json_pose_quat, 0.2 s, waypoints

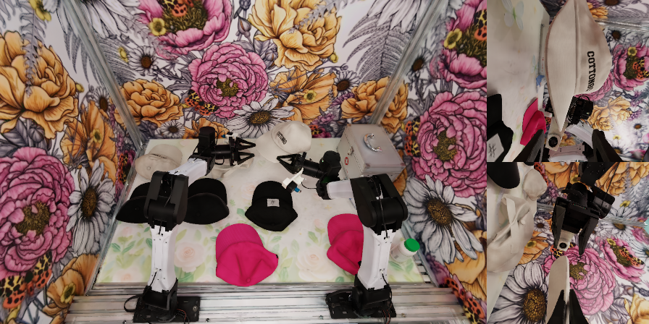R 461 -84 186, 38 92 5, -18 2 98, 5. L 501 22 196, 15 -98 -10, 14 -8 99, 48. Camera -133 58 866, 65 0 -76, -2 -100 -1
{"right": {"position": [0.461, -0.084, 0.186], "rotation": [0.200, 0.076, 0.684, 0.697], "gripper": 0.005}, "left": {"position": [0.501, 0.022, 0.196], "rotation": [0.670, 0.735, 0.102, 0.011], "gripper": 0.048}}

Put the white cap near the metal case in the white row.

{"right": {"position": [0.469, -0.095, 0.193], "rotation": [0.209, 0.131, 0.681, 0.690], "gripper": 0.000}, "left": {"position": [0.516, 0.092, 0.220], "rotation": [0.670, 0.732, 0.119, 0.038]}}
